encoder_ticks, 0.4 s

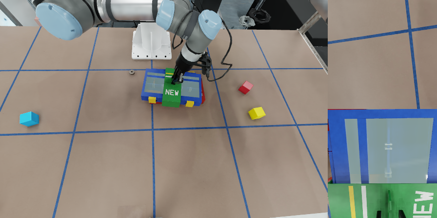R joints 23 -17 68 -113 103 -12, 388 108 143, -4 -24 -97, 99 -14 0, 29. L joints -89 -89 -94 -83 -126 10, 465 874 223, -8 18 -98, -16 -97 -17, 88. Camera 803 7 704, -41 7 -91, 5 100 5
2308,1860,2819,758,3223,1916,29,1035,1034,981,1102,620,2167,88

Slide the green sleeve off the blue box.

2307,1853,2819,763,3224,1920,0,1035,1034,981,1102,620,2167,88
